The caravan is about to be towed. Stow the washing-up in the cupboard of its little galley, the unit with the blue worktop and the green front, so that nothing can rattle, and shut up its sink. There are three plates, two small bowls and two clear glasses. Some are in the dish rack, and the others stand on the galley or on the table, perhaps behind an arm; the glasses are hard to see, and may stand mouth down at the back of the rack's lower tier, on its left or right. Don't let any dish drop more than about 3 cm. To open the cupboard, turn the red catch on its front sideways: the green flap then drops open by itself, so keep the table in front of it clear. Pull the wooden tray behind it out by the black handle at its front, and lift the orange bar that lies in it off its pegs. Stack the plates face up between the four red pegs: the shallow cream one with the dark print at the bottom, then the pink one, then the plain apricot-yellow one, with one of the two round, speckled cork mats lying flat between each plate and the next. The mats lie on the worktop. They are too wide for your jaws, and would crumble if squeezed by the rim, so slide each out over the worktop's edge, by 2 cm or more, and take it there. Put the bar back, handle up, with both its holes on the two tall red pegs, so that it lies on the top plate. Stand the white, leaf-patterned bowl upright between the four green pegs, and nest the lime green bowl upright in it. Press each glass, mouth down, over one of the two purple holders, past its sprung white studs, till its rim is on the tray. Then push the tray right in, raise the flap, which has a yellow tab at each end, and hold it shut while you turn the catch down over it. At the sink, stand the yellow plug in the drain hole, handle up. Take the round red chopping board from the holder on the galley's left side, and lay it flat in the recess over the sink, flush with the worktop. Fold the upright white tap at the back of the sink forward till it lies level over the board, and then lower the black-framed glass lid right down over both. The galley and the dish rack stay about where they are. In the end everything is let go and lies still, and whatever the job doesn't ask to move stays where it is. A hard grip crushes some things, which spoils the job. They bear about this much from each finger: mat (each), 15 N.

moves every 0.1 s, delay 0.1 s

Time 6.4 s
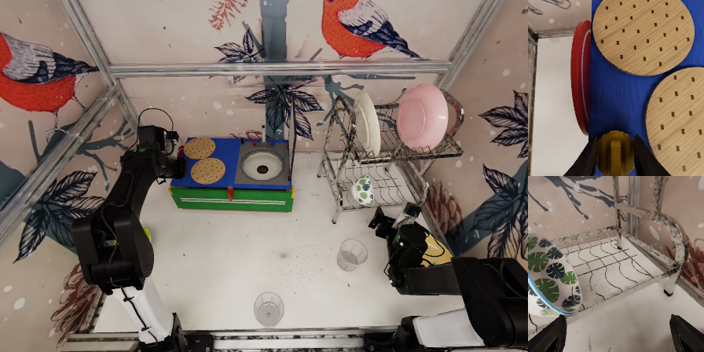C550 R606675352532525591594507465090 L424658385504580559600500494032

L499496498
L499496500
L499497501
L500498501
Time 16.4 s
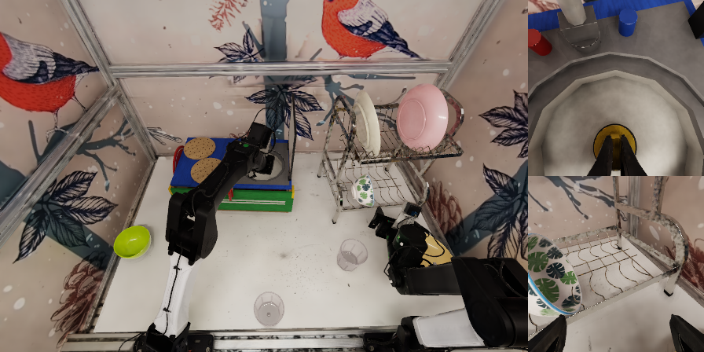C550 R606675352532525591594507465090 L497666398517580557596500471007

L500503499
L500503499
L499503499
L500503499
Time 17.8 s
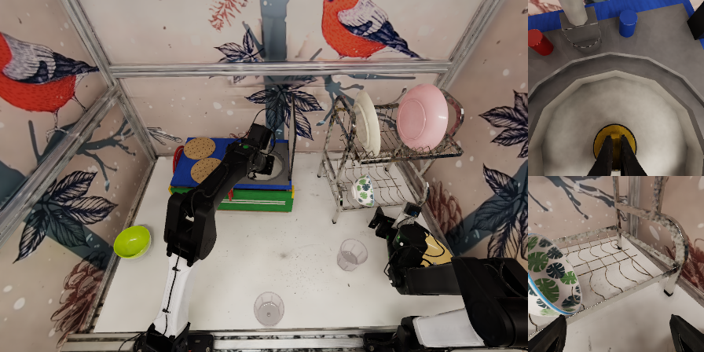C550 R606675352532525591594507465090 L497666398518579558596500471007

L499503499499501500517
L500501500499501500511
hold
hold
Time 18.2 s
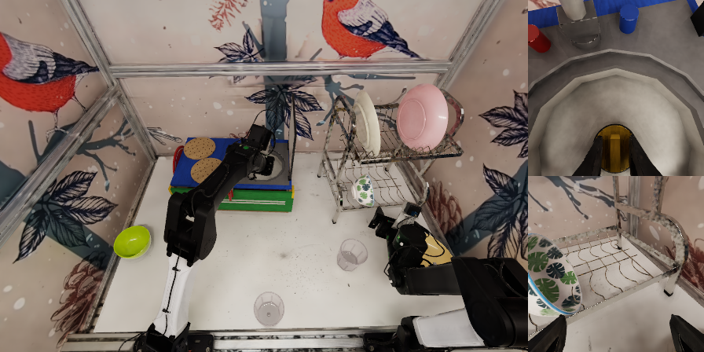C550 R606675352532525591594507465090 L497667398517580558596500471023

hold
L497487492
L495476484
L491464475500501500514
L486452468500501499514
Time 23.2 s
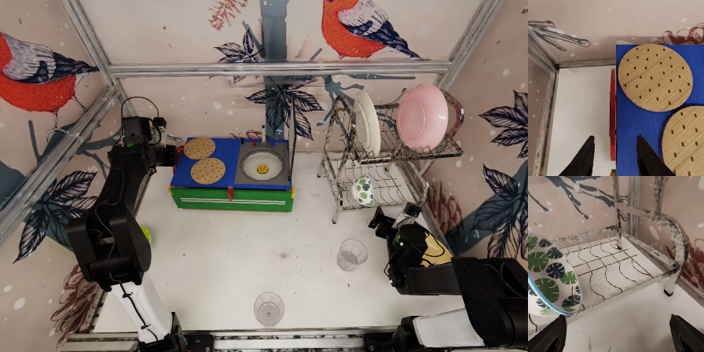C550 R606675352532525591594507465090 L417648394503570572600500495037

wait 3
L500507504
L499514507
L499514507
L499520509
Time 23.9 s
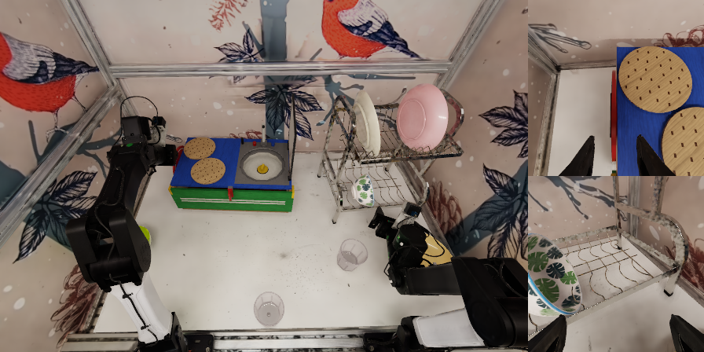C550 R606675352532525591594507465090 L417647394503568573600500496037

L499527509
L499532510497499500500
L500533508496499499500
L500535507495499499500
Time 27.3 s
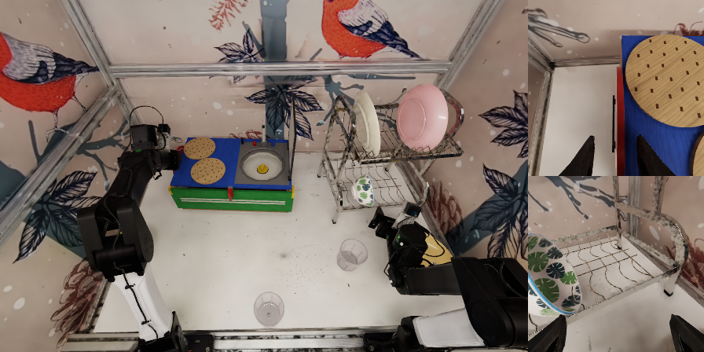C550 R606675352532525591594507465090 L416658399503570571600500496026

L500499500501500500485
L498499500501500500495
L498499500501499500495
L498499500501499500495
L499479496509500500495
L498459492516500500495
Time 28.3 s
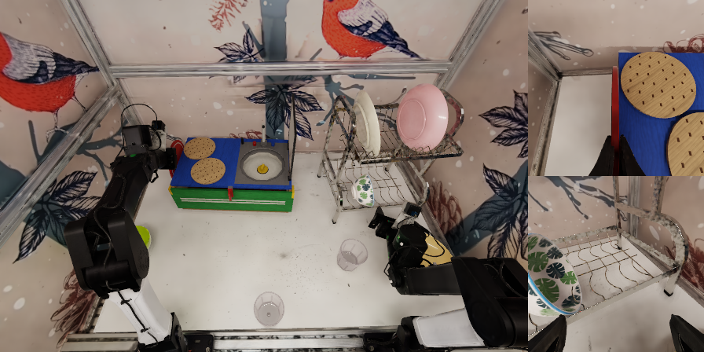C550 R606675352532525591594507465090 L416646395502560580600501497006

L496421501523502499495
L498420501523502499495
L501432503519503499495
L502446503516503500495
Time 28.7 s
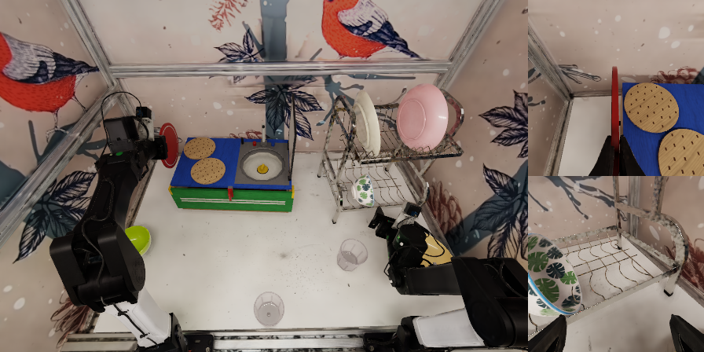C550 R606675352532525591594507465090 L414630394501547588600500498006

L502461504512503500495
L502472503509502500495
L502474503509502500495
L501474503509502500495
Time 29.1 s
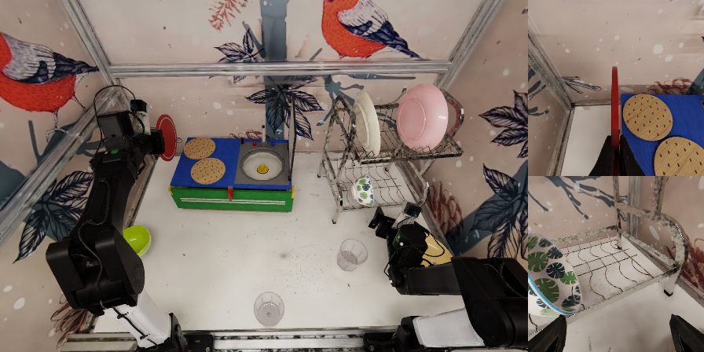C550 R606675352532525591594507465090 L414625394502543590600500498006

L501475503508502500495
L501478502507501501495
L501484501505501501495
L501493499
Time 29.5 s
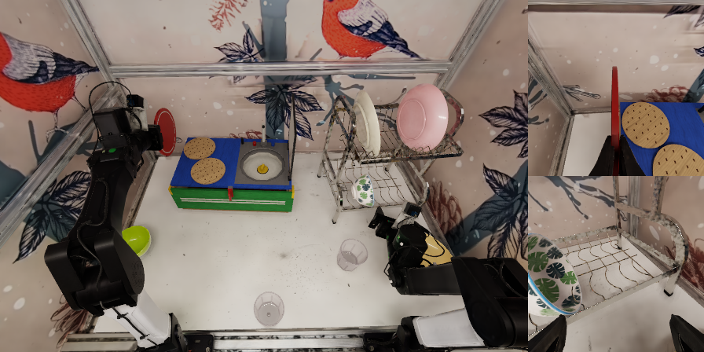C550 R606675352532525591594507465090 L414619395503537593600500496006

hold
L500504500
L499505500
L499505500
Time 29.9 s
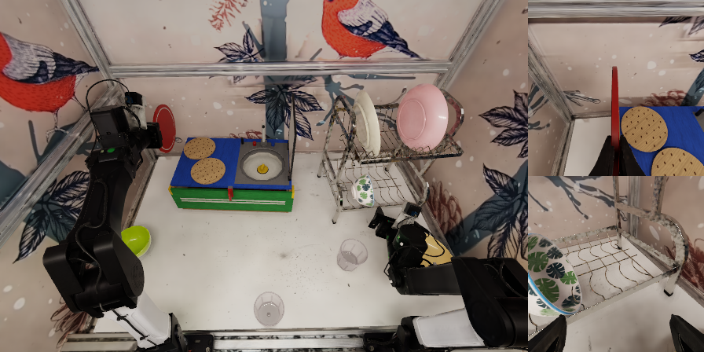C550 R606675352532525591594507465090 L414617395504535594600500496006

L499505500
L499505500
L499505500
L499505500
L499505500
L500505500
L514505496499497493495
L528504491500495485495
L538503485501492479495
L546497484504492477495
L543490483506490476495
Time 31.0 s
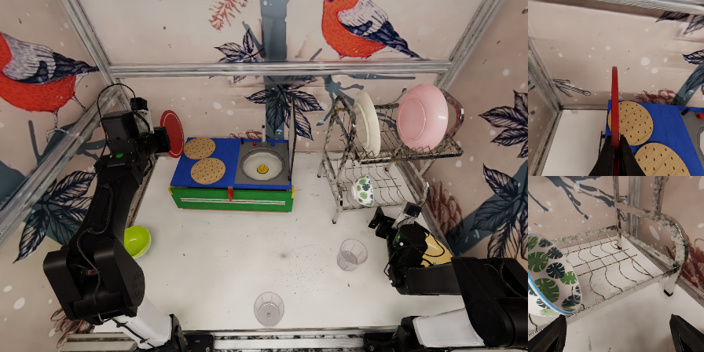C550 R606675352532525591594507465090 L423621392505537593599487499006

L537489483506488475495
L534490482506487474495
L533493481505487474495
L533494481505487474495
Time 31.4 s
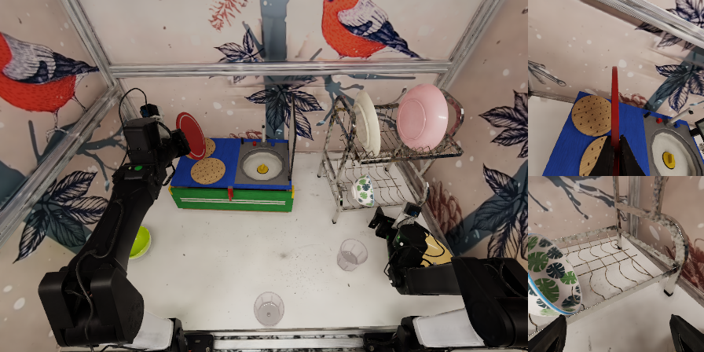C550 R606675352532525591594507465090 L438618385507532594593464505006

L532494481505487474495
L531495485505487473495
L531496487505487473495
L531501494504487473495
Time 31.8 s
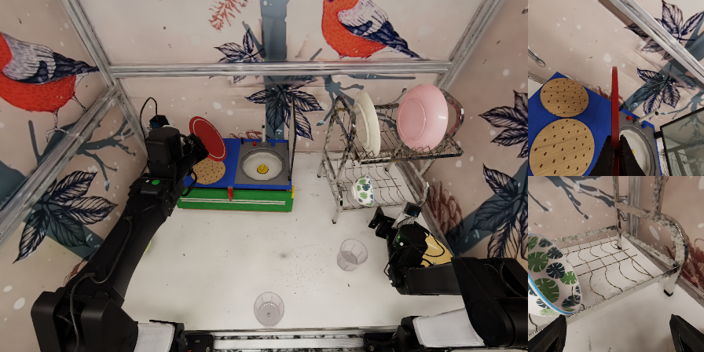C550 R606675352532525591594507465090 L453617378507527596579439511006

L531506498504486473495
L530513501503486473495
L529518503503486473495
L528526505502486474495
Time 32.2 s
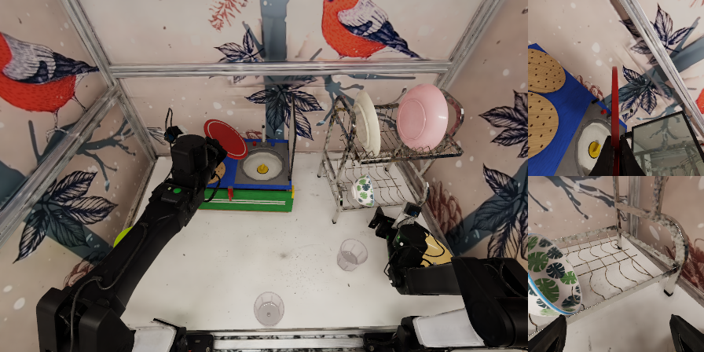C550 R606675352532525591594507465090 L464618376507523597562423514006

L528532506502486474495
L527535503502487474495
L526533500502487473495
L525531498503488473495
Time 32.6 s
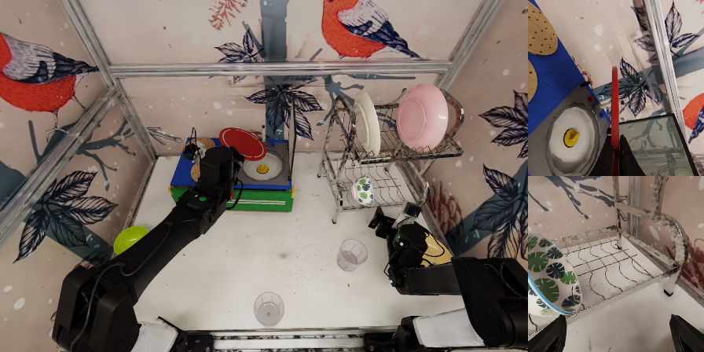C550 R606675352532525591594507465090 L476626376504521598540410518006

L525531496504488473495
L519535501503490478495
L513535505502491483495
L508533508501492488495
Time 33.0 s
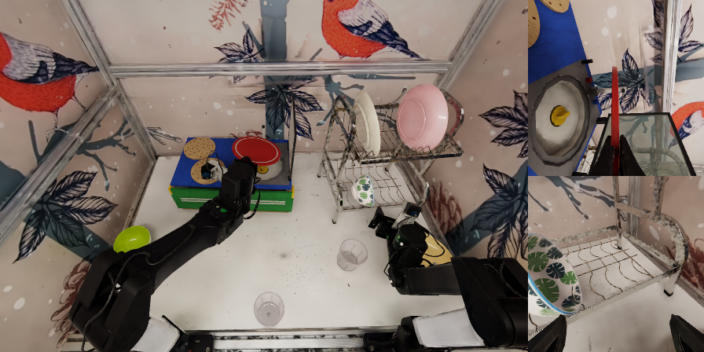C550 R606675352532525591594507465090 L485634375503518598517403517006

L504525506501493492495
L504522506501495495495
L503521505501496498495
L502523506500497500495
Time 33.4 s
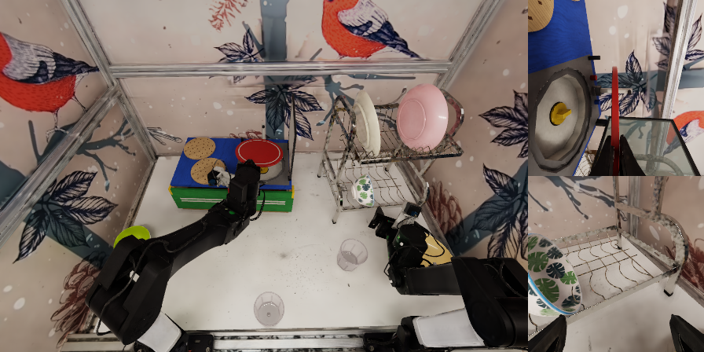C550 R606675352532525591594507465090 L487639377500516599507402516006

L502524504499497501495
L501524504498497501495
L501523503498497501495
L501524503498498502495
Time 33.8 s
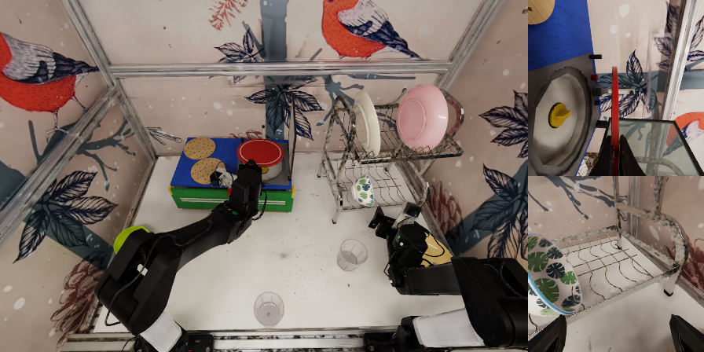C550 R606675352532525591594507465090 L488642379500515599506401515006

L501523503498498502495
L500521502498498502495
L499519501497498502495
L499518500497498502495
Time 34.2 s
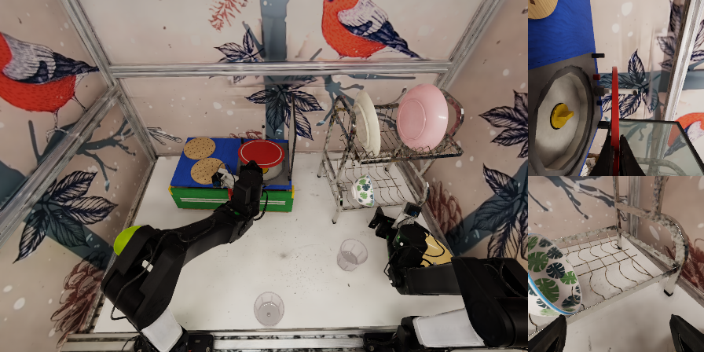C550 R606675352532525591594507465090 L489644380500514599505401514006

L499517500497498502495
L499517500497498502495
L499517500497498502495
L498516499497498502495
L498512499498498502495
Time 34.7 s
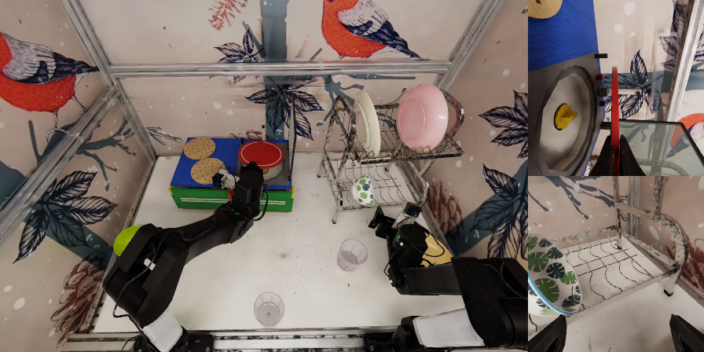C550 R606675352532525591594507465090 L489646380499516599506401516006

L499505499
hold
hold
L502499499
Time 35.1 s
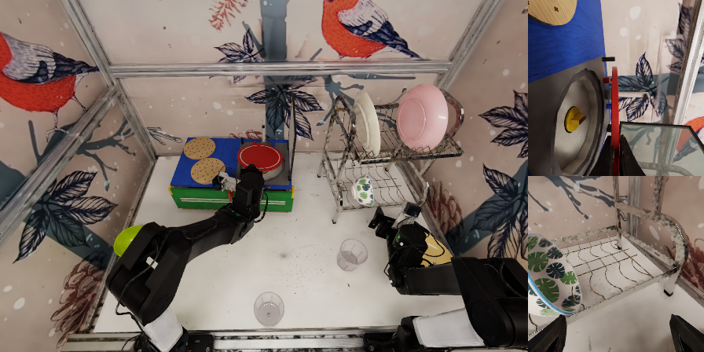C550 R606675352532525591594507465090 L488648380497517598507402517006

hold
hold
hold
L502505503
L504510506
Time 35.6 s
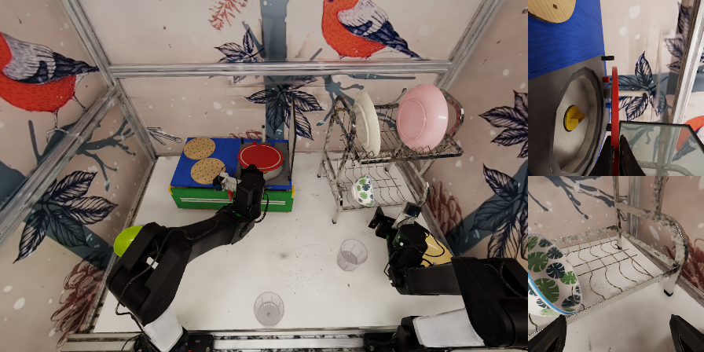C550 R606675352532525591594507465090 L488648380497517599507402517006

L504511506499501500495
L504510506
L504504506
L504503506
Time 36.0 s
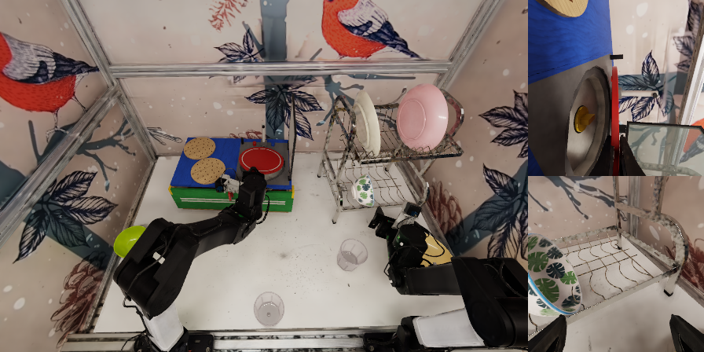C550 R606675352532525591594507465090 L489653381497518598508402519006

L504502506
L503501505
L503501504
L503502504
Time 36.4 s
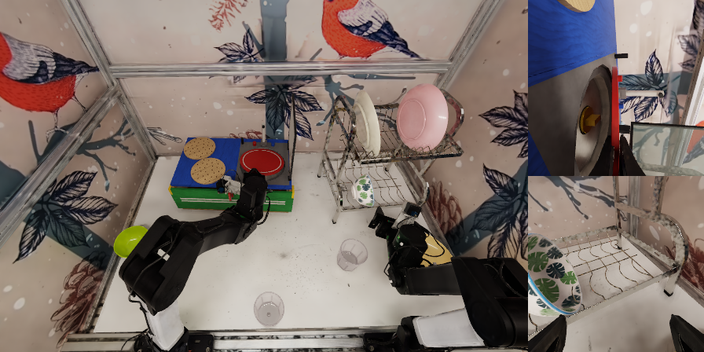C550 R606675352532525591594507465090 L490655382497518598508402519006

L502503503
L502502502
L501501502
hold
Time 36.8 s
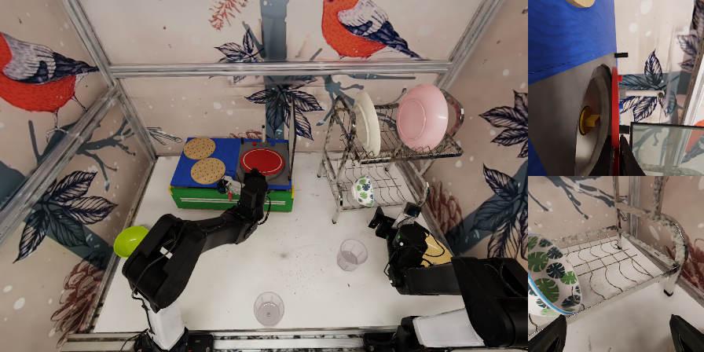C550 R606675352532525591594507465090 L490656382497517598507402518006

hold
L501502501
hold
hold
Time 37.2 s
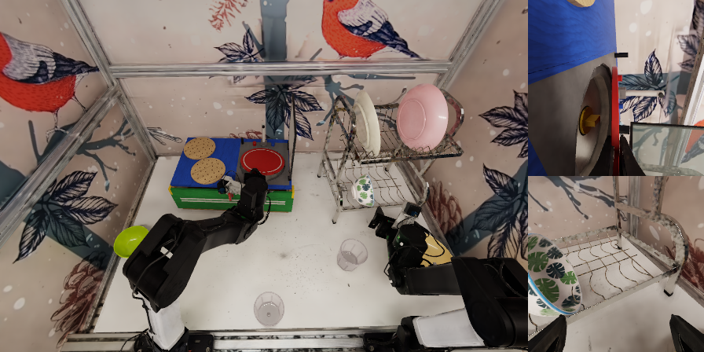C550 R606675352532525591594507465090 L490656382497517598507402517006

hold
L501500500500502500525
L502500500500502500525
L502501500499501500518
L501503499
L500504499
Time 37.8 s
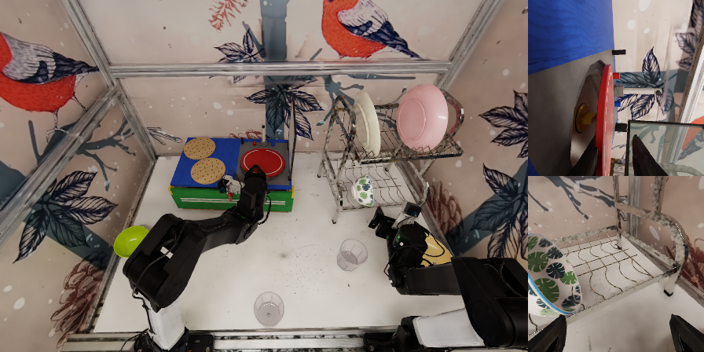C550 R606675352532525591594507465090 L491655382499516599506401516029

L499504500
L499498501496500502500
L500492502494500503500
L501492502491500505500
L500494501488500506500
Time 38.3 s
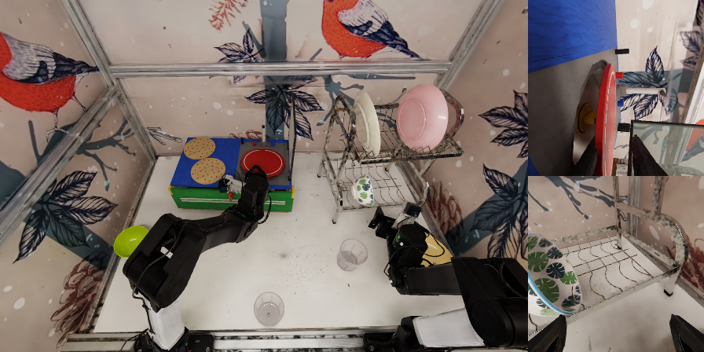C550 R606675352532525591594507465090 L491656383499520598508402520029

L499495499486500506500
L498496498485500506500
L497497497484500506500
L496497496484500507500
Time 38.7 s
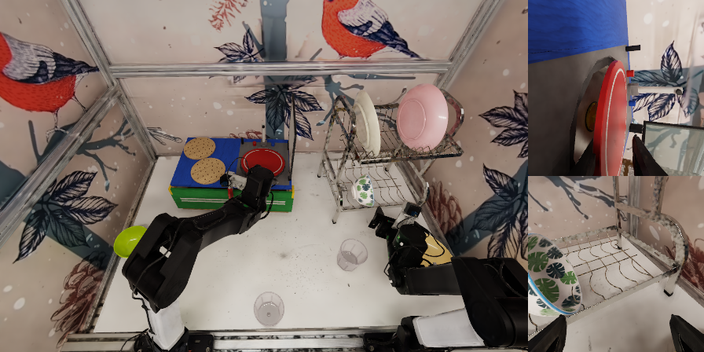C550 R606675352532525591594507465090 L492657384498533594514407533029

L495498496484500507500
L495501496483499507500
L494505495482499508500
L493510495481499509500
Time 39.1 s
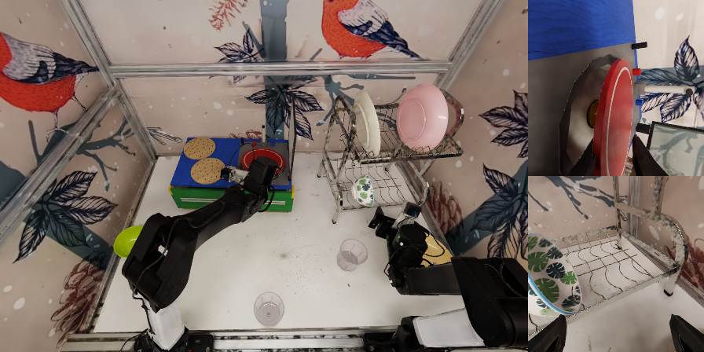C550 R606675352532525591594507465090 L493654384496546589519413546029

L493519494479499510500
L492522493478499511500
L493521492478499511500
L492518491478499510500
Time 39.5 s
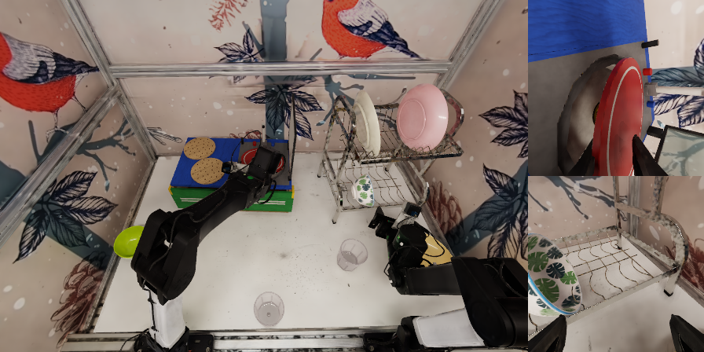C550 R606675352532525591594507465090 L493656385493558581524422558029

L490512485482499509500
L487507479486499507500
L484503474490499506500
L484496474493499504500
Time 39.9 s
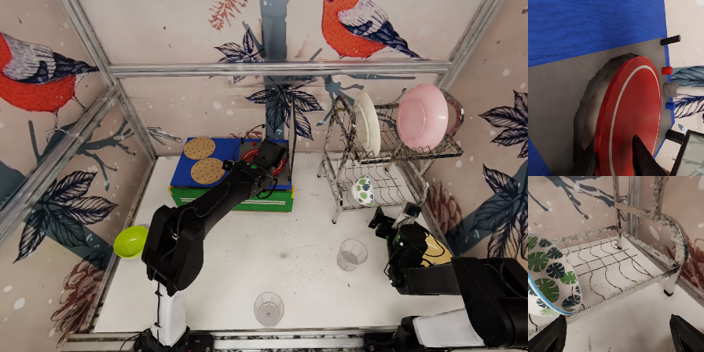C550 R606675352532525591594507465090 L492659382489569572528433569029

L486490477496499503500
L484481474497499503500
L484474473498499503500
L485479477498499503500
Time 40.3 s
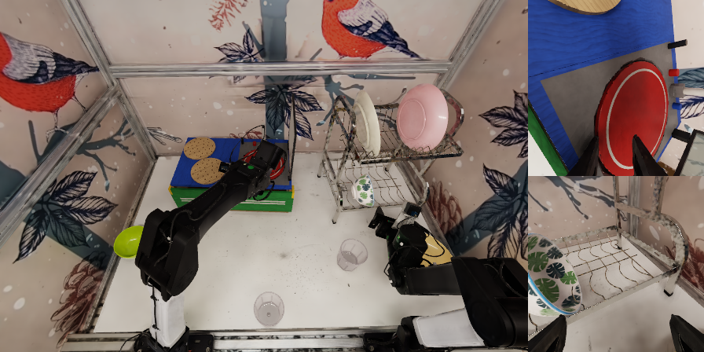C550 R606675352532525591594507465090 L490657378489571570529435570029

L487488481498499503500
L490499486497499504500
L491505488496499504500
L492503489496499504500
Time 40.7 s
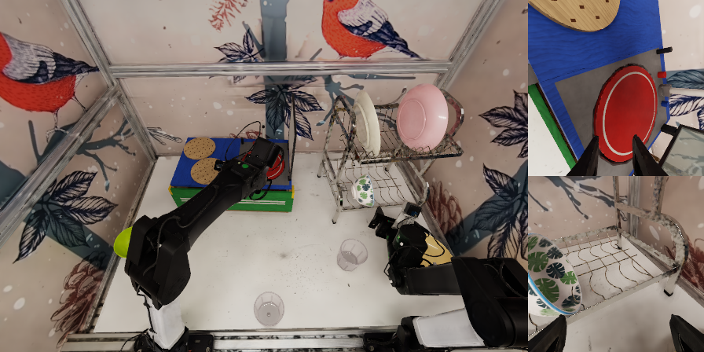C550 R606675352532525591594507465090 L488651376489570571528434569029

L492503489496499504500
L493502490497499504500
L495499493499499503500
L496496496
